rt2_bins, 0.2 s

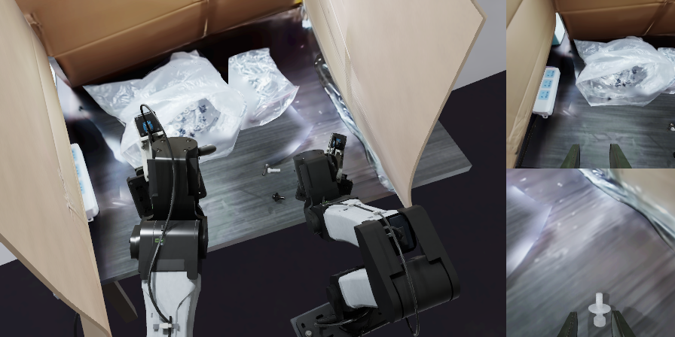R 271 -240 32, 59 -46 -66, -64 -77 -3, 28. L 275 88 299, 83 -2 -56, -3 -100 -1, 24. Camera -188 130 1048, 46 -20 -86, -41 -91 0

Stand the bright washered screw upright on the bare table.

0 126 128 123 129 133 128 181 128 128 128 128 128 128 190
